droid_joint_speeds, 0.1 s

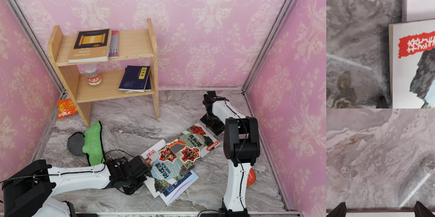R joints 3 120 90 -52 12 56, 430 -319 32, 14 -21 -97, -80 -59 2, 75. L joints -59 88 42 -24 -1 -92, 156 41 13, 19 -29 -94, 51 -78 35, 0. Camera -121 -53 877, 63 0 -78, 0 -100 0

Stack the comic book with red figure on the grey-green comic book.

[-0.01, 0.00, 0.00, 0.00, 0.00, -0.01, 0.18, -0.03, 0.00, -0.01, 0.01, -0.01, -0.03, 1.00]
